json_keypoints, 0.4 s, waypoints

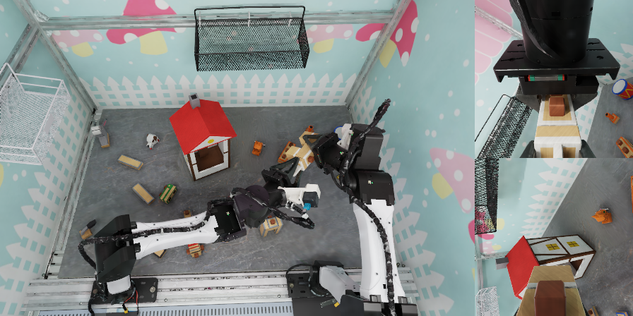R 325 -249 337, 76 43 -49, -32 -41 -85, 31. L 248 -204 343, 72 -69 5, -32 -40 -86, 31. Camera -105 -27 986, 51 -3 -86, -3 -100 2
{"right": {"points": [233.1, -300.5, 395.3, 332.7, -239.0, 358.4, 316.5, -259.9, 315.0]}, "left": {"points": [161.9, -120.8, 337.4, 240.3, -213.8, 321.7, 256.7, -193.5, 365.3]}}

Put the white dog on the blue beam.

{"right": {"points": [232.4, -300.1, 395.2, 326.5, -244.2, 345.0, 320.1, -252.4, 327.9]}, "left": {"points": [161.1, -120.1, 336.7, 236.8, -216.4, 314.0, 258.5, -189.5, 371.6]}}
